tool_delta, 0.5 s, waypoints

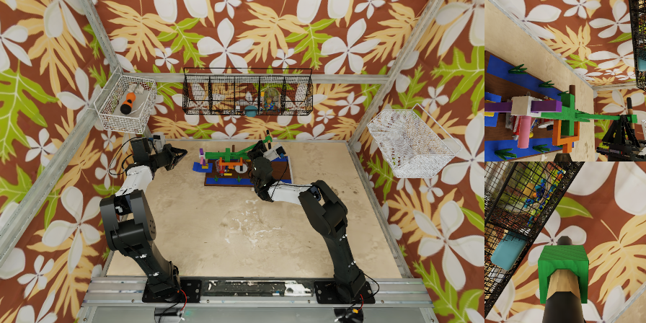R 89 663 641, 13 -9 99, 56 83 0, 12. L -240 666 590, 65 34 68, 44 -90 3, 0. Camera 874, 1 78 63, 100 -1 0

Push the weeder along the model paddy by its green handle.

R478483497499502500488 L500500500500499500500
